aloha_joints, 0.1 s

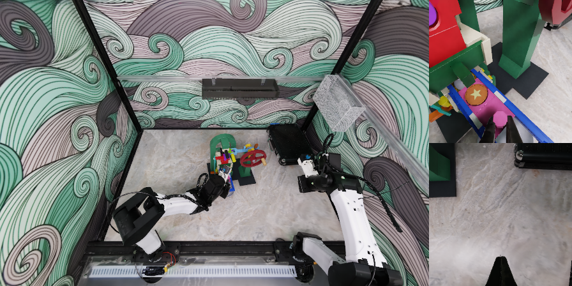R joints -10 59 59 -64 -9 -17, 235 -321 190, 46 6 -88, 14 -99 0, 0. L joints -52 91 39 20 -15 -9, 294 -3 101, 71 -49 -51, -57 -82 0, 13. Camera -126 57 887, 64 0 -76, 0 -100 0
[-0.915, 1.595, 0.679, 0.351, -0.261, -0.163, 0.14, -0.179, 1.036, 1.037, -1.122, -0.149, -0.289, 0.00]

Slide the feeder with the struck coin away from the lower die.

[-0.926, 1.584, 0.669, 0.354, -0.271, -0.172, 0.11, -0.179, 1.036, 1.037, -1.122, -0.149, -0.289, 0.00]
